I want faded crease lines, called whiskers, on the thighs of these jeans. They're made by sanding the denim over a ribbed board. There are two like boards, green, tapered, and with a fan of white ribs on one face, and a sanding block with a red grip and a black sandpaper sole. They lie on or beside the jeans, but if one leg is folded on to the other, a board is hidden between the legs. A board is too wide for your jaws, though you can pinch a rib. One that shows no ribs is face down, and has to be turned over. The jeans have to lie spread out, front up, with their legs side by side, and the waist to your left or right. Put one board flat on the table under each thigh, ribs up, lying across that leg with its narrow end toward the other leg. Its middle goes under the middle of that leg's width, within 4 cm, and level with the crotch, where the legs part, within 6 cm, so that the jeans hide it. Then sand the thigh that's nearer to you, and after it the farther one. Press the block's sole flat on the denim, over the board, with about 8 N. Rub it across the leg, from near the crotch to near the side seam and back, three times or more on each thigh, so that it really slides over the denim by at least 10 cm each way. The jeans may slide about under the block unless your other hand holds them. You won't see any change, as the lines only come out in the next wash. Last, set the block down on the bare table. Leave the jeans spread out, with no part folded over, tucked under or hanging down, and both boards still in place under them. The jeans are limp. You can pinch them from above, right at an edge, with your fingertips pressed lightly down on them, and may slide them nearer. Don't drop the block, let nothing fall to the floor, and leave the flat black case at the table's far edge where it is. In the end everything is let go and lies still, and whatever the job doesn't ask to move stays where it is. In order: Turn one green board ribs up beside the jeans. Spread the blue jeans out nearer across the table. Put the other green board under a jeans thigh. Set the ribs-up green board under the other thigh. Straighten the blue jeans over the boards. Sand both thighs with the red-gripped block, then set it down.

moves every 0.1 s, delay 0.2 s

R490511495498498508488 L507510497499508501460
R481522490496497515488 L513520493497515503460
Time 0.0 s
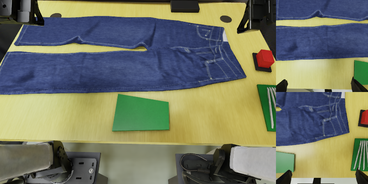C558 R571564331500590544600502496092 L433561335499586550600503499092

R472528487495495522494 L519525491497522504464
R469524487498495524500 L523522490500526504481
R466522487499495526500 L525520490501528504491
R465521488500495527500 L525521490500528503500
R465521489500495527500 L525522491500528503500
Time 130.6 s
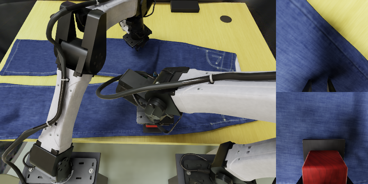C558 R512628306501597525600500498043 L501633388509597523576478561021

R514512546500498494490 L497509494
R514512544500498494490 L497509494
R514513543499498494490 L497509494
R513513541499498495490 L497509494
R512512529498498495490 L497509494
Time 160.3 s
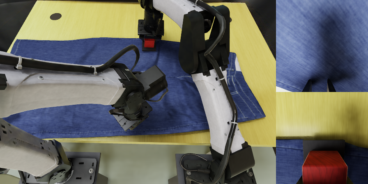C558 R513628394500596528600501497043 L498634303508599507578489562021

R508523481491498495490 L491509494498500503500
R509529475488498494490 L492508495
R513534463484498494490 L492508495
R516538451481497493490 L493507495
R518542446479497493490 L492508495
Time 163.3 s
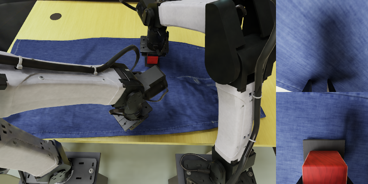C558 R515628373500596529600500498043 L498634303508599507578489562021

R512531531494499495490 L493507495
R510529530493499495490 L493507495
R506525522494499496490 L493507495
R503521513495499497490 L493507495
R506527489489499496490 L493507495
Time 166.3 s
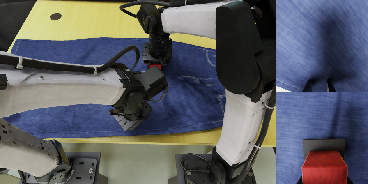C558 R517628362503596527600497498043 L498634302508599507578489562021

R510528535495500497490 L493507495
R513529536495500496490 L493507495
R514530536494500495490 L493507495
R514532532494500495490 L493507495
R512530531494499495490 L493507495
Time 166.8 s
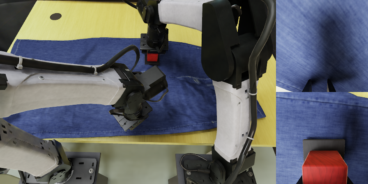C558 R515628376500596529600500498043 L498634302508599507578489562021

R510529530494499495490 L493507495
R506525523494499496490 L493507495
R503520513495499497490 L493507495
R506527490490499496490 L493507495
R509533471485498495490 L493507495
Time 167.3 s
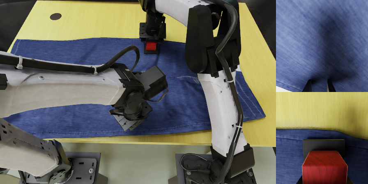C558 R514628391501596529600500498043 L498634302508599507578489562021

R512538458481498494490 L493507495
R512540455480498494490 L493507495
R512542445479498494490 L493507495
R512543435479498494490 L493507495
R511541442480498494490 L493507495
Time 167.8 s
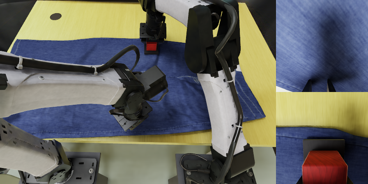C558 R515628389501596527600499498043 L498634302508599507578489562021

R509543438479498494490 L493507495
R507546444479498494490 L493507495
R506541434480498494490 L493508495
R505542442481497494490 L493508495
R505540433481497494490 L493507495
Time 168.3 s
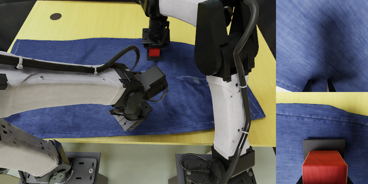C558 R517628380502597525600498497043 L498634302508599507578489562021

R504539433482497494490 L493507495
R504538438481497494490 L493507495
R504536436482497495490 L493507495
R504533430484497496490 L493507495
R504532434483497496490 L493507495
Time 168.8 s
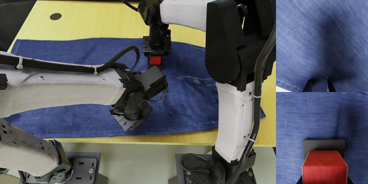C558 R518627369504597524600497498043 L498634302508599507578489562021

R502532448483497496490 L493507495
R502529464487498497490 L493507495
R500525469490498497490 L493507495
R498516479494498499490 L493508495
R496510489498498499490 L493508495
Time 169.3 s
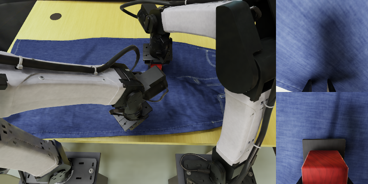C558 R518628360504597524600497497043 L498634302508599507578489562021

R494505495500498500490 L493507495
R494501499502498500490 L493507495
R493500500502498501490 L493507495
R493496498 L492507495
R496493495 L493507495
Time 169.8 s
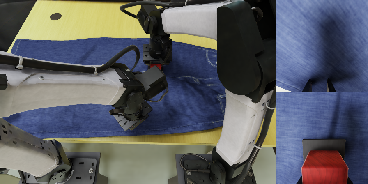C558 R517628361503596526600498497043 L498634302508599507578489562021

R497490495 L493508495
R497487496 L492508495
R496483499 L493507495
R495480502 L493507495
R495479502503499501490 L493508495
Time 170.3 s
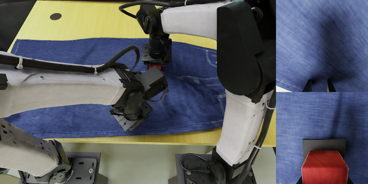C558 R517627360503597525600497498043 L498634302508599507578489562021

R495481501503499501490 L493508495
R496484500 L493507495
R495484501503499501490 L493507495
R496484501503499501490 L493507495
R496484501503499501490 L493507495
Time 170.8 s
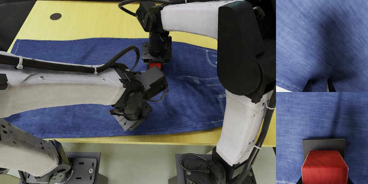C558 R517626360503597525600497498043 L498634302508599507578489562021

R496484501503499501490 L493507495
R496485501503499501490 L493508495
R498490501 L493508495
R500496500 L493507495
L492507495
L493507495
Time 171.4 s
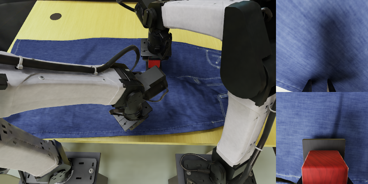C558 R515622361502596528600498499043 L498634302508599507578489562021

L493508495
L493508495
L493507495
R511501511501500500490 L495501497
R522501522502500500490 L497496498500500500500
R530501531503500500490 L499491500
R527503529 L499492500
R525508528501498499490 L499484501501500499540
R525513529500497499490 L499477502502500498540
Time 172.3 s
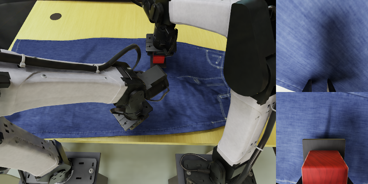C558 R521619366502595531600499497043 L498633302506600506578492562021

R530515533501498500490 L498472502502501497540
R526515527 L509470510506501492533
R525514527500498500490 L502463515509504492521
R525514530500497500490 L490458517511507492506
R529514534501497500490 L484452522514510492500
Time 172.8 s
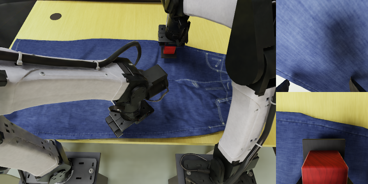C558 R532618377503594535600498496043 L493631299498600500579502561089

R525515527 L490458523515509491500
R525515526500497501490 L487460523515510492500
R526514529500497501490 L482459522514510494500
R531515534501498501490 L475456523515511495500
R526516526 L485461522515510493500
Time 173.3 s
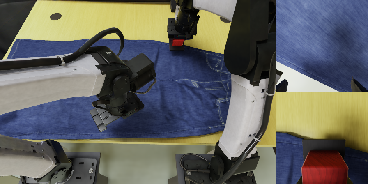C558 R541618388503592539600498497043 L483622302496600506585501553091

R526518524499498501490 L484460523516511493500
R526519527500497501490 L479459522516512495500
R531521531500497501490 L474455523517513496500
R527522522 L482460521516511495500
R527526522499498501490 L480460520516512496500
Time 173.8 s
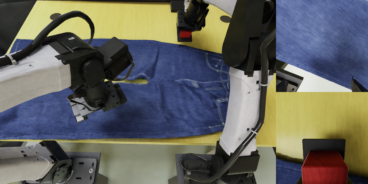C558 R551618400503590544600498497043 L471613305495599512590499544091

R526527524499497502490 L475459520516512497500
R529529529500497502490 L470455521518513497500
R526528521 L479460518517512497500
R517531511498498502490 L478461516517514498500
R508532505497498502490 L474459516517514499500
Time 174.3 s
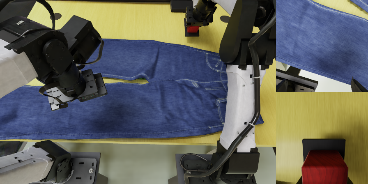C558 R562621411503588547600498497043 L460605309495598520594498534091

R504534504498498502490 L469455516518515499500
R504533503498498502490 L479459513517514499500
R504531500497498502490 L480460512517516500500
R504532496495499502490 L477459511517516500500
R505531495494499502490 L472455512518516501500
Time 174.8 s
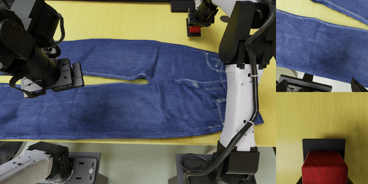C558 R564624415503587549600498498043 L448597314495596527597498524091

R505531495494499502490 L480459510518515501500
R505531496495499502490 L485461509517516501500
R505529496495499502490 L488464508516514501500
R504525496496499502490 L488464508516513502500
R503516497497500501490 L491467507516512502500
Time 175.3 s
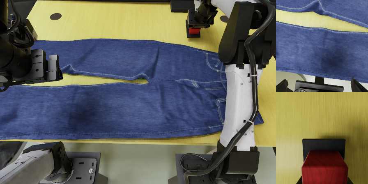C558 R565627414502588548600498499043 L436589316498594534599498513091

R501507499 L493468507515510502500
R500502500 L495470506515508502500
R500502500 L496471506515507502500
R500502500 L496471505514506502500
R500502500 L496470506514506503500
